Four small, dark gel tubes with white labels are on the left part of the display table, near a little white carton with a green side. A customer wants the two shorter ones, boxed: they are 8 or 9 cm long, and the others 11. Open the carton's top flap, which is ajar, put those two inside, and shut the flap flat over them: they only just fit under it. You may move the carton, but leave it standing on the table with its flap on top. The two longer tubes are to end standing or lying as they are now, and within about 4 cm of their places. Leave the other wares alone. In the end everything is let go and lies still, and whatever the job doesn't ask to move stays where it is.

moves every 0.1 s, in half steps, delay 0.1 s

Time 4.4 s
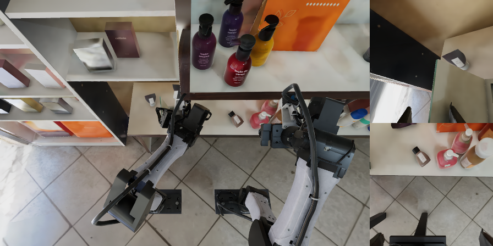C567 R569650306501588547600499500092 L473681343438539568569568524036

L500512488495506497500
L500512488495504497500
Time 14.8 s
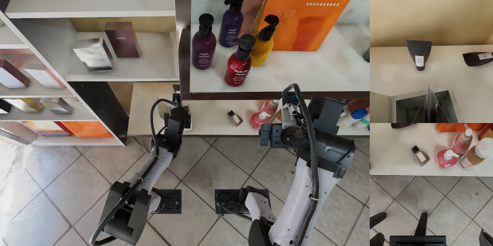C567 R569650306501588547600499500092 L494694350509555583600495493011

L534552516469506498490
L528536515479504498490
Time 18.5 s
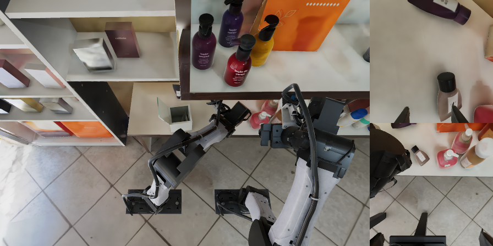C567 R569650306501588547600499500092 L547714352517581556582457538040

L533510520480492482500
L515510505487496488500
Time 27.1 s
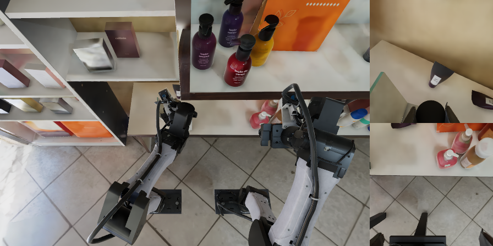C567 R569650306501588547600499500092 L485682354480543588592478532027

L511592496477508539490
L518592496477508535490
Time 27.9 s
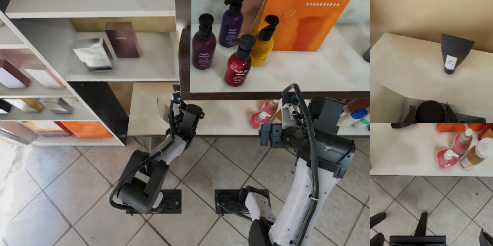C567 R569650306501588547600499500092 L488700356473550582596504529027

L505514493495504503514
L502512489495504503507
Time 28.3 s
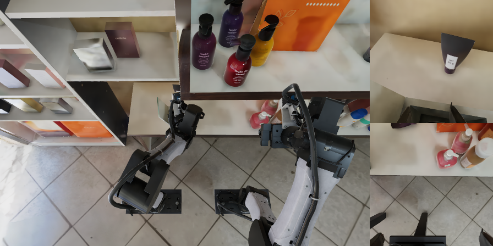C567 R569650306501588547600499500092 L488700356473550582596504529034

L504512489495504503500
L504512489495504503500
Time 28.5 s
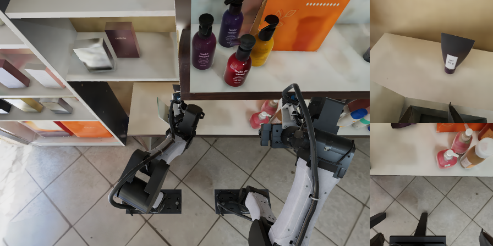C567 R569650306501588547600499500092 L488700356473550582596505529034

L502512489496504503500
L502512489496504503500
L502514489496504503500
L504510491
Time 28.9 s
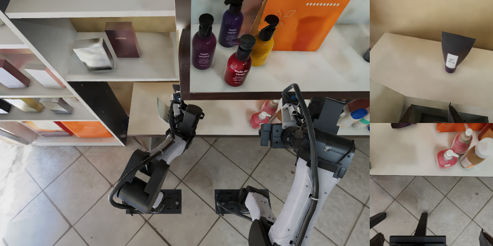C567 R569650306501588547600499500092 L488701355473551582596506528034

L503506495
hold
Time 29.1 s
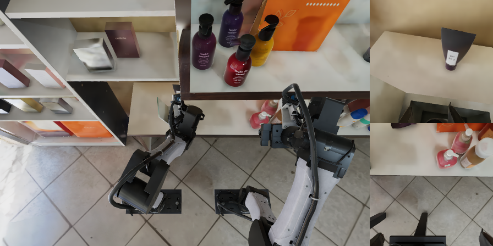C567 R569650306501588547600499500092 L488702354473551581596507527034

hold
hold
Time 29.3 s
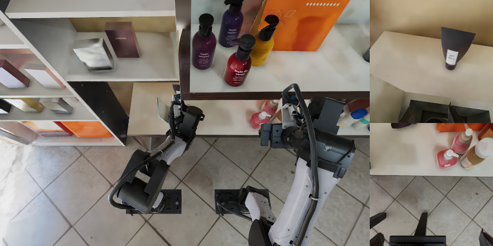C567 R569650306501588547600499500092 L488702354473551582596507527034

hold
L511458496505508493500
L519416492512516489500
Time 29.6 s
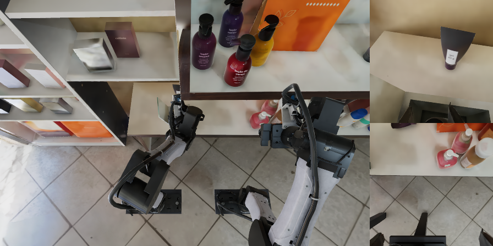C567 R569650306501588547600499500092 L488701354474551582596506526034

L500398471514524487466
L480408453512528487466
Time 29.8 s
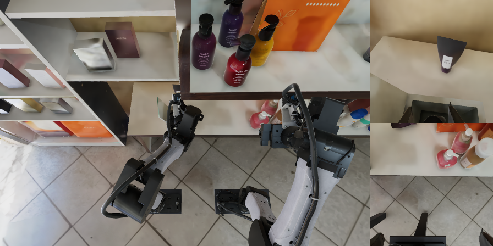C567 R569650306501588547600499500092 L489691352481547586598500521010

L462398455508536488491
L455378468505542487500
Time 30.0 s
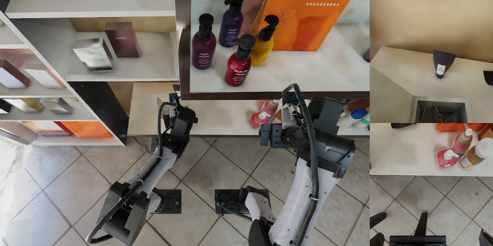C567 R569650306501588547600499500092 L485682347488545589599496515000

L423404483503538487500
L399430494503534485500
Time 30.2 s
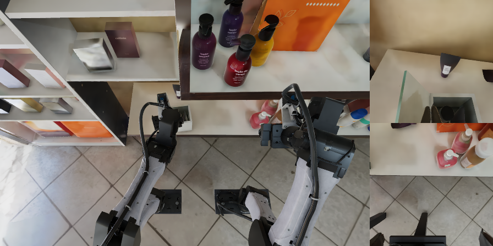C567 R569650306501588547600499500092 L478676345493545589599493512000

L426532497489530486500
L471610500476534484500
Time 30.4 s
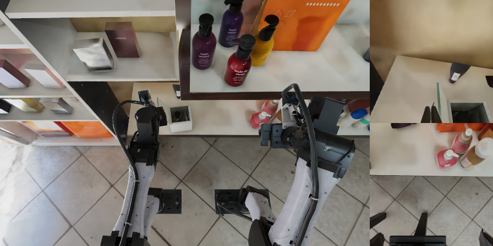C567 R569650306501588547600499500092 L463672344496545589599488510000

L524608507479536488500
L543580510484530491500
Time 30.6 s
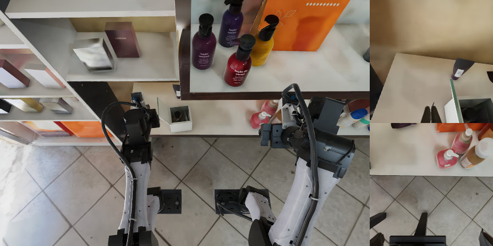C567 R569650306501588547600499500092 L464682344505551586599485503000

L537530511495520495500
L522506508499512496500
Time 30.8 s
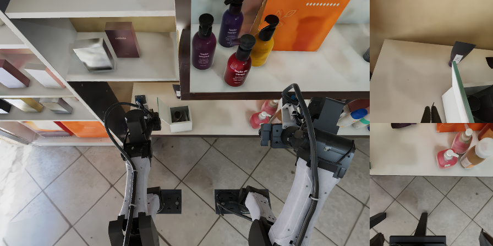C567 R569650306501588547600499500092 L466685345509552585599484499000

L511510504497506496500
L507510503498504498500
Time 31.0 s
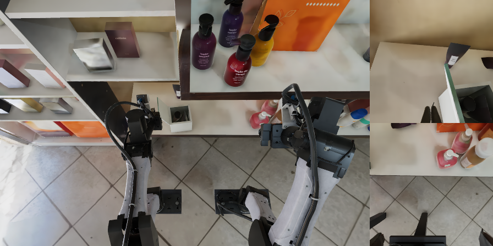C567 R569650306501588547600499500092 L467685345512551585599484496000

L507510503
L506512501496504499500
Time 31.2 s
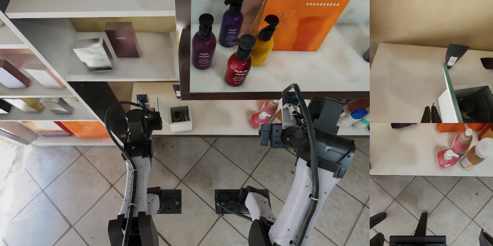C567 R569650306501588547600499500092 L467685345512551585599484496000

L504512501
L502506502
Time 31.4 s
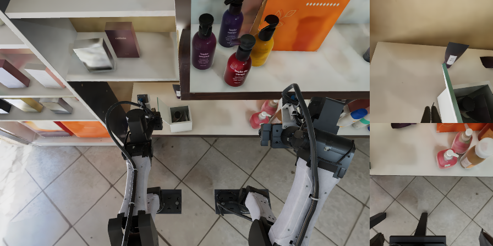C567 R569650306501588547600499500092 L468686345513552585598483495000

hold
hold
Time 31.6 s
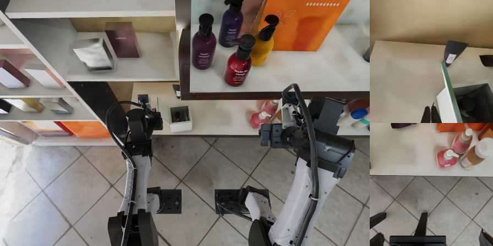C567 R569650306501588547600499500092 L468686345514552584598483494000

hold
hold
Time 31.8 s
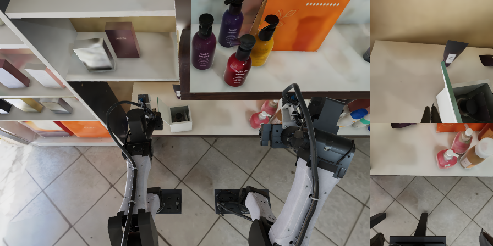C567 R569650306501588547600499500092 L468686345514552584598483494000

hold
hold
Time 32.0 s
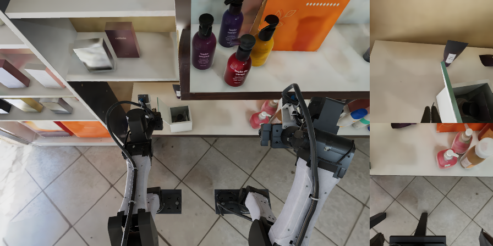C567 R569650306501588547600499500092 L468686345514552584598483494000

hold
L516480507502496500500
L532460516504492499500
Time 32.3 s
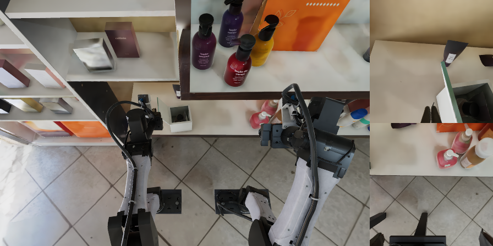C567 R569650306501588547600499500092 L469686345514552584598483493000

L559458521504494499500
L572458524504494497500
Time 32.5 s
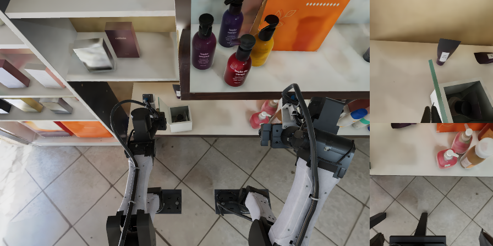C567 R569650306501588547600499500092 L476684346517552584598484490000

L579482525501494496500
L577498525501494494500
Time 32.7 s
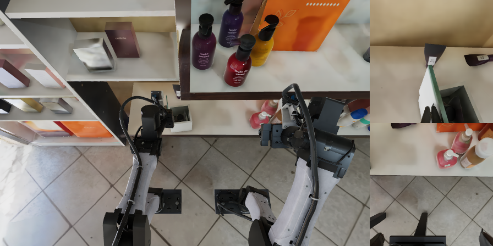C567 R569650306501588547600499500092 L484684347520553583598484487000

L567534517497492495500
L557564509491492496500
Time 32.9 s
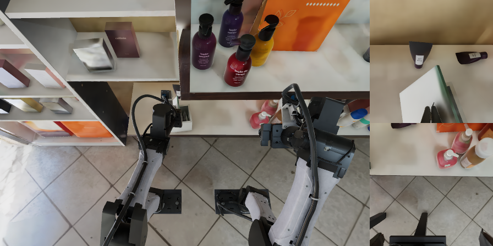C567 R569650306501588547600499500092 L490686348522553582597483485000

L541578502489494498500
L528586496487494498500
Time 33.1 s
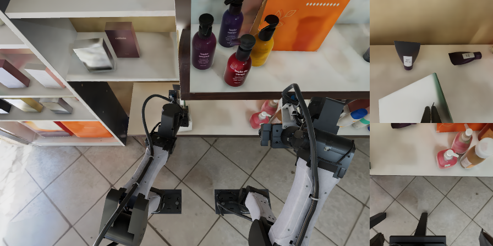C567 R569650306501588547600499500092 L497692349524554580597482484000

L514560497491494498500
L505538497494494499500
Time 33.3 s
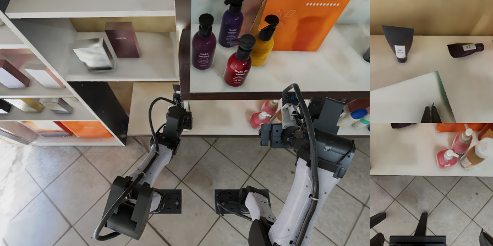C567 R569650306501588547600499500092 L500698349524557579597481484000

L498518498498494498500
L496508499500494498500
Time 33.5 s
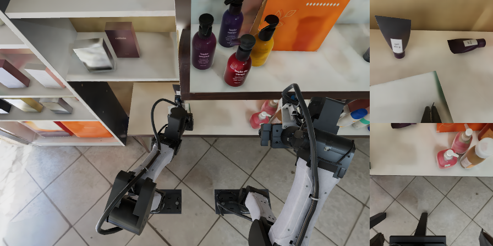C567 R569650306501588547600499500092 L500699349524557578597481484000

L494506499500492498500
L494506499498492498500
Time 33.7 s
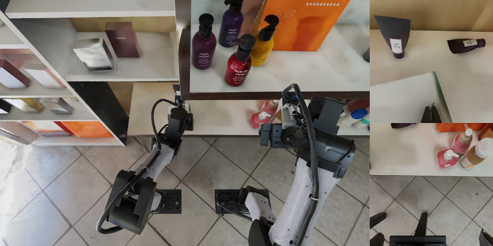C567 R569650306501588547600499500092 L500699349524557579597481484000

L494506499498494500500
L494506499498494500500
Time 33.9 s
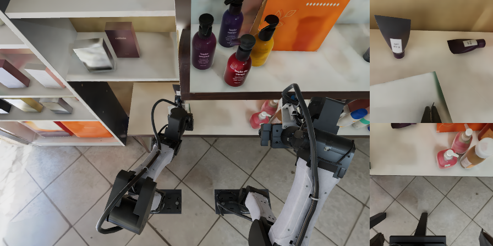C567 R569650306501588547600499500092 L500700349524557579597481484000

L496506499
L496504499
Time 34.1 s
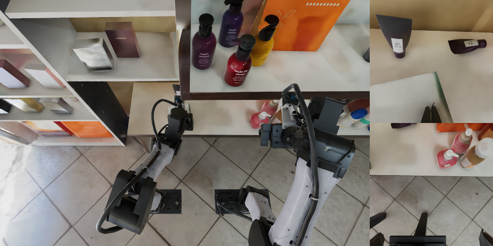C567 R569650306501588547600499500092 L500700349523557579597481485000

L498504498
hold
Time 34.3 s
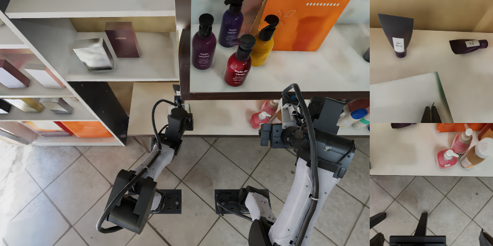C567 R569650306501588547600499500092 L499700349522557579597481486000

hold
hold
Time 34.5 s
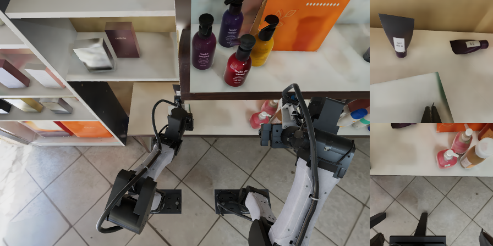C567 R569650306501588547600499500092 L499700349522557579597481487000

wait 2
L497448486505500497500
L496396472513498493500
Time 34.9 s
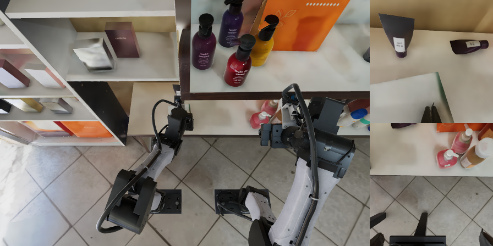C567 R569650306501588547600499500092 L499700348522558578597481487000

L479390427509496496540
L465396399508494498540
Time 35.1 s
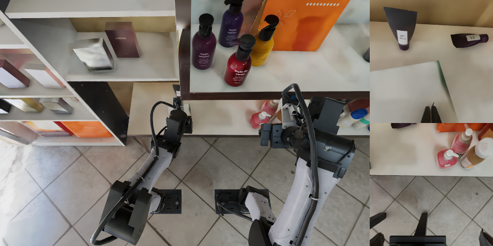C567 R569650306501588547600499500092 L497695341521561577598482488018

L458408394503494504540
L460422404502494508540
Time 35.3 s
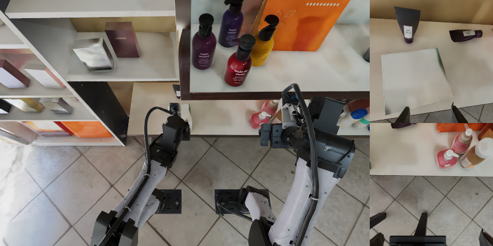C567 R569650306501588547600499500092 L493689329519563575598484489050

L470454433496496511540
L478472453494496509522
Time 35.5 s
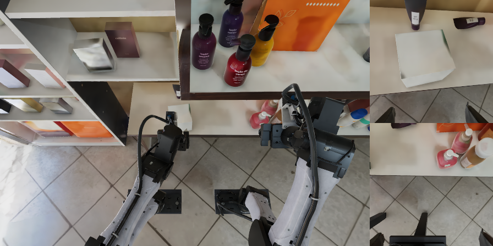C567 R569650306501588547600499500092 L490687320516567573599487490085

L488482480497496507507
L498474498
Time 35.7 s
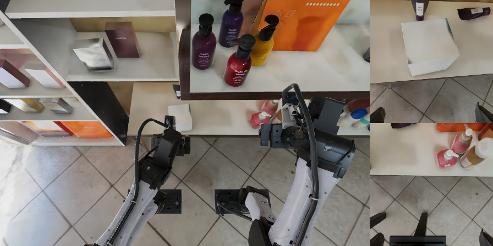C567 R569650306501588547600499500092 L489690317513572569599491491091

L502464508509498496500
L502464508509498494500
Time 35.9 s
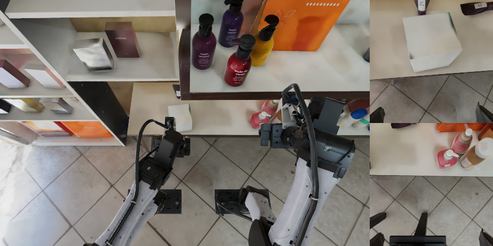C567 R569650306501588547600499500092 L488689317512571569599492491091

L502464508509498494500
L502464510509498494500
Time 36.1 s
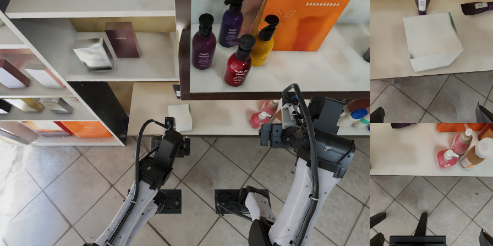C567 R569650306501588547600499500092 L488689317512571569599491491091

L502470508507500496500
L501484504
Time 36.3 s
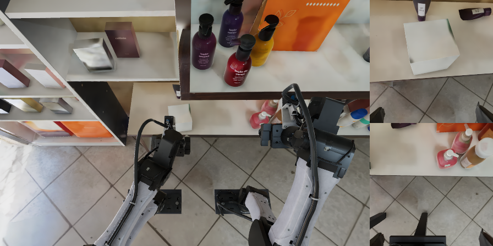C567 R569650306501588547600499500092 L489686318513569571599490491091

L500494502
hold
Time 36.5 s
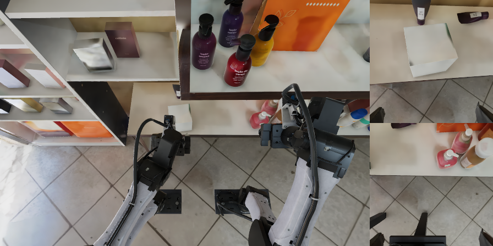C567 R569650306501588547600499500092 L489685318513569572599490491091

hold
hold
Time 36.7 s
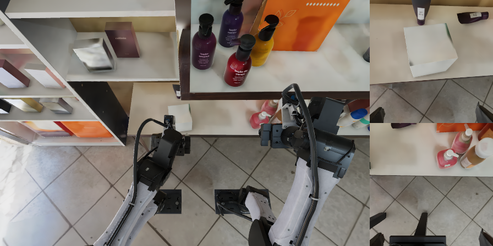C567 R569650306501588547600499500092 L489685318513569572599490491091

hold
hold
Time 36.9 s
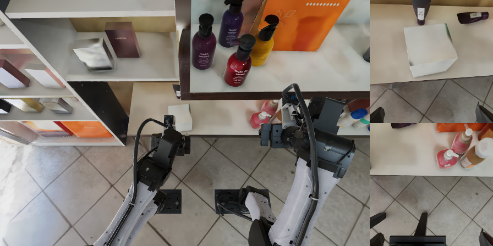C567 R569650306501588547600499500092 L489685318513568572599490491091

hold
hold
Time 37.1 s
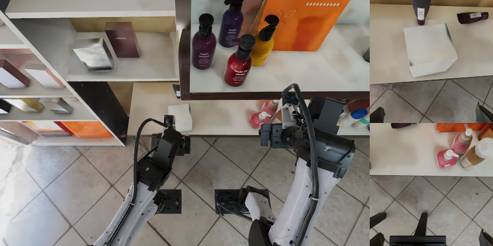C567 R569650306501588547600499500092 L489685318513568572599490491091

hold
hold
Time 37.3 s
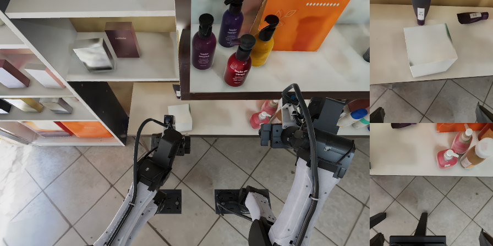C567 R569650306501588547600499500092 L489685318513568572599490491091

hold
hold
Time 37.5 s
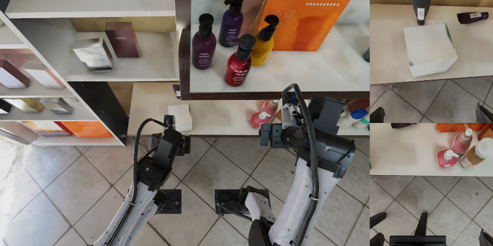C567 R569650306501588547600499500092 L489685318513568572599490491091

hold
hold
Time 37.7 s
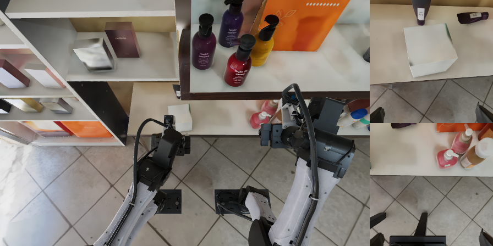C567 R569650306501588547600499500092 L489685318513568572599490491091

done
